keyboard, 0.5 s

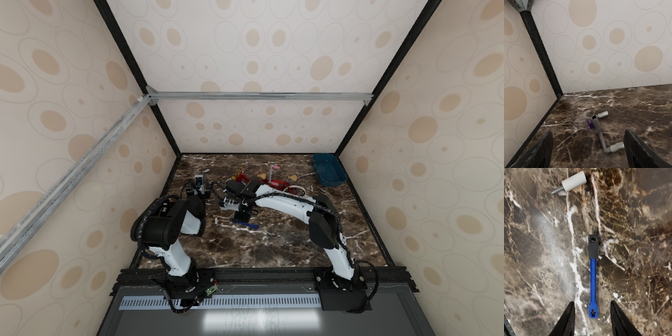R -44 706 293, -21 98 1, 24 4 97, 35. L -262 638 451, -22 -1 98, 95 22 22, 66. Camera 793, 1 76 65, 100 -1 0

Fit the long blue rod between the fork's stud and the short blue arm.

R> a3 f14
